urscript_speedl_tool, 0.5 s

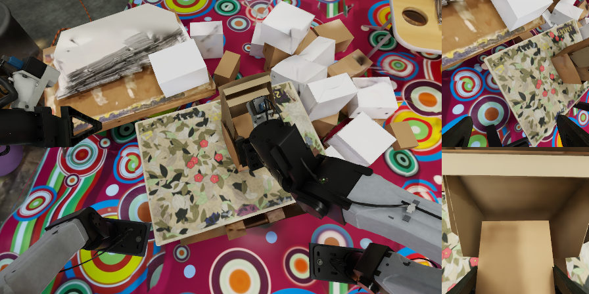R 73 488 209, -25 66 70, 93 -3 36, 72. L -288 399 193, 44 80 40, 90 -40 -20, 91. Camera 613, -1 94 34, 100 2 0

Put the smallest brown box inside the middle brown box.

speedl(in_tool([-0.010, 0.000, 0.025, 0.01, -0.19, 0.00]), a=5) # right
rq_move(59) # right
speedl(in_tool([0.000, 0.000, 0.000, 0.00, 0.00, 0.00]), a=5) # left
rq_move(0) # left
